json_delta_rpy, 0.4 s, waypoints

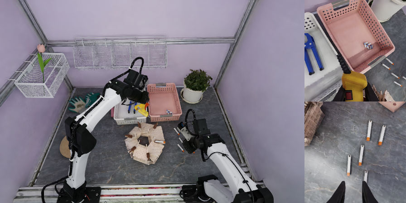R 224 -243 86, 39 22 -90, 58 -82 5, 28. L 434 -23 218, 42 -43 -80, -47 -86 21, 29. Camera -136 -53 874, 64 -1 -77, -2 -100 0

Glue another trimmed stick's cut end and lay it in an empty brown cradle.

{"right": {"position": {"x": -7.0, "y": 1.8, "z": -31.9}, "rotation": {"roll": -0.8, "pitch": 5.4, "yaw": -2.9}}, "left": {"position": {"x": 0.0, "y": -0.2, "z": 0.2}, "rotation": {"roll": 0.1, "pitch": 0.1, "yaw": 0.0}, "grip": 0.00}}
